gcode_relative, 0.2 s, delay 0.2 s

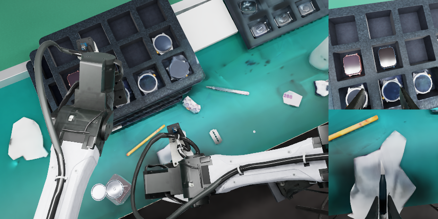R 149 4 50, 27 -6 -96, -12 -99 3, 11. L 387 105 191, 61 -14 -78, -18 -98 4, 49. Camera 100 77 851, 25 -11 -96, -41 -91 0

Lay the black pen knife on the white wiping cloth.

T1 G91 G1 X-0.1 Y-0.4 Z-8.6 A0.3 B-0.1 C0.0 S5.4
T2 G91 G1 X-19.6 Y19.1 Z-5.7 A-0.6 B-1.6 C-2.5 S48.2
